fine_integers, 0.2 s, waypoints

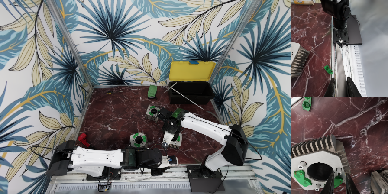R 192 -92 121, 2 3 -100, 46 88 4, 19. L 11 -56 166, -3 -78 -63, -100 3 1, 17. Camera -102 69 880, 62 -2 -78, -2 -100 1
19195,-9225,12099,7483,30376,564,1901,1099,-5637,16615,16664,-17000,7805,1713

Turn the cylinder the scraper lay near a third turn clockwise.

19221,-9213,11180,7647,30458,105,1965,1100,-5641,16619,16661,-16994,7809,0
